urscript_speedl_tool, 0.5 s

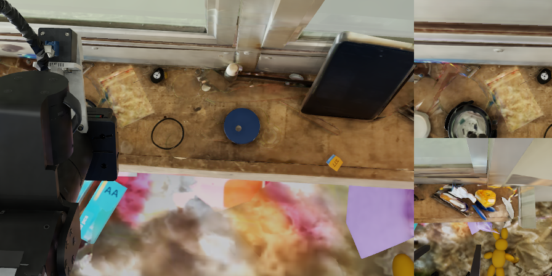R 382 407 8, 3 88 46, 100 1 -7, 93. L -127 661 104, 2 84 54, 100 -1 -3, 4. Camera 726, 1 99 11, 100 -1 0

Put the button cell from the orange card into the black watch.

speedl(in_tool([0.000, 0.000, 0.000, 0.00, 0.00, 0.00]), a=5) # right
rq_move(0) # right
speedl(in_tool([-0.015, -0.015, 0.030, 0.06, 0.01, -0.08]), a=5) # left
rq_move(255) # left
